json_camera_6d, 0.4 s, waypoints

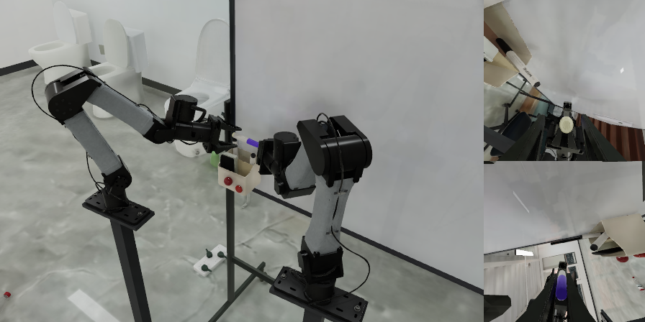R 59 -45 1124, -30 -42 86, -12 91 41, 16. L -19 -73 1160, 92 9 37, 23 -91 -34, 52. Camera 1695, 1 -83 -56
{"right": {"position": [0.059, -0.045, 1.124], "rotation": [0.948, -0.021, 0.317, -0.116, 0.905, 0.409], "gripper": 0.016}, "left": {"position": [-0.019, -0.073, 1.160], "rotation": [-0.310, -0.402, 0.861, 0.226, -0.911, -0.344], "gripper": 0.052}}

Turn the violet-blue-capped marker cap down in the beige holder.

{"right": {"position": [0.058, -0.045, 1.125], "rotation": [0.949, -0.025, 0.315, -0.112, 0.905, 0.410], "gripper": 0.000}, "left": {"position": [-0.019, -0.079, 1.161], "rotation": [-0.313, -0.400, 0.861, 0.218, -0.913, -0.345], "gripper": 0.052}}
